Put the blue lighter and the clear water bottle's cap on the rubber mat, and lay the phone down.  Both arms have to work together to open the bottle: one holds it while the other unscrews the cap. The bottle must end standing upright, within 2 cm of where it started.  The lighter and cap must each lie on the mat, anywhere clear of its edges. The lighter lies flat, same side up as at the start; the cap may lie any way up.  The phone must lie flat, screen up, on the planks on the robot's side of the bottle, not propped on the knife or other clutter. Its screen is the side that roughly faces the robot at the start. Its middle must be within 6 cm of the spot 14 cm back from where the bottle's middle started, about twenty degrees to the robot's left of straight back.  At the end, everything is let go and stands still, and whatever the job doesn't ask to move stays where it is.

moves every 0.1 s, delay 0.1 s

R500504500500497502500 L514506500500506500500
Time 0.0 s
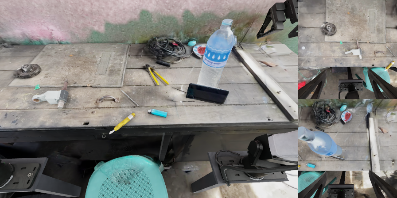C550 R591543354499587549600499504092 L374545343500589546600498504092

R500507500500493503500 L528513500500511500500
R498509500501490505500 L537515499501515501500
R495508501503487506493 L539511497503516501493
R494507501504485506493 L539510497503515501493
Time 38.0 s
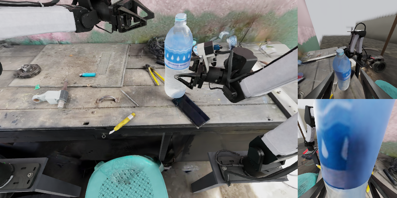C550 R524576357404502529529500596078 L499535360592500461461500408056

R483507493499493499490
R484504493499494499490
R486505495499495500490
R487506495499495499490
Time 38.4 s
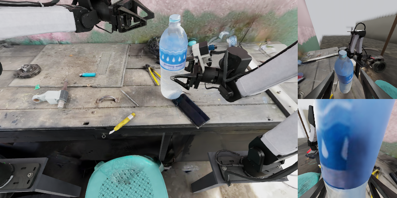C550 R521576356403502524524500597078 L499535360592500461461500408056

R488507495499495499490
R489505495499495499490
R489505495499495499490
R491506495499496499490
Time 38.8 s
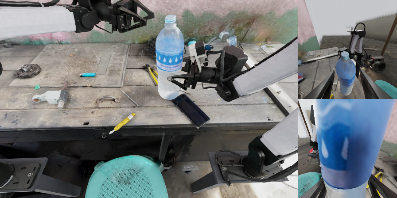C550 R518576355402502521521500598078 L499535360592500461461500408056

R494507496499497499490
R496507497
R496507497
R496507497
R496507497
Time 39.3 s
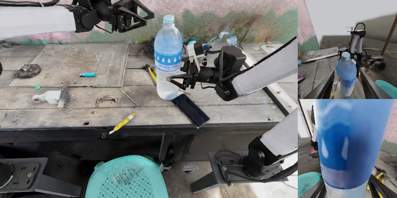C550 R516576354402502519519500598078 L499535360592500461461500408056

R497505498
R498502498
hold
hold
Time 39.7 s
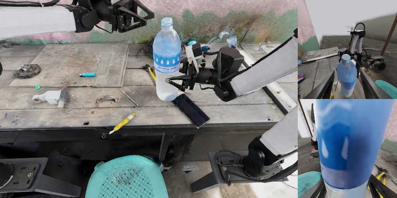C550 R516578354402503518518501598078 L499535360592500461461500408056

hold
hold
hold
hold
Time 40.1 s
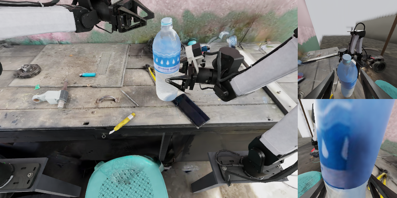C550 R515578354402503518518501598078 L499535360592500461461500408056

L510501499500502500500
L520501497500504500500
L519501498501504500500
L523510498499504501500
L523517502498504501500
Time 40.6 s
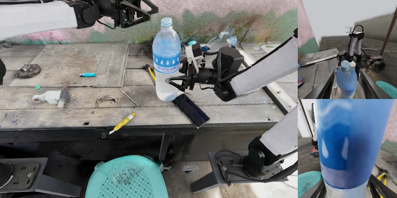C550 R515578354402503518518501598078 L502530357591499459459503409056

L523519503498504501500
L518518503498503502500
L515515502498502502500
L513512501
